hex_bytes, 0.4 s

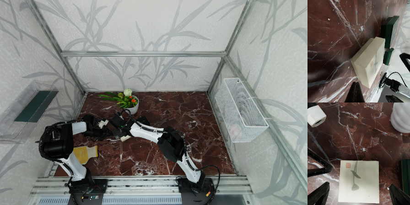R -201 820 434, -28 84 46, 85 -1 53, 95. L -280 868 418, 78 61 18, 59 -80 15, 0. Camera 905, 0 77 63, 100 0 0

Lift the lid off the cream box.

7BC80187A80080080000A8037DE89A800800800FFF
